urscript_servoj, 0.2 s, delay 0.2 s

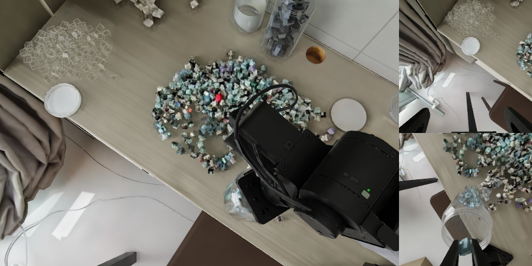R joints 47 91 102 -92 0 20, 197 -93 241, 9 12 -99, 46 -89 -7, 17. L joints 12 77 98 -83 8 10, 280 352 295, 46 -2 -89, 0 -100 3, 92. Camera 152 3 760, 25 0 -97, -4 -100 -1
servoj([0.8195, 1.5835, 1.7782, -1.6003, -0.0052, 0.3515]) # right
rq_move(209) # right
servoj([0.2150, 1.3491, 1.7110, -1.4561, 0.1313, 0.1777]) # left
rq_move(0) # left

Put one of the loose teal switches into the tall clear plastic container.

servoj([0.8298, 1.5707, 1.7526, -1.6097, 0.0111, 0.3691]) # right
rq_move(216) # right
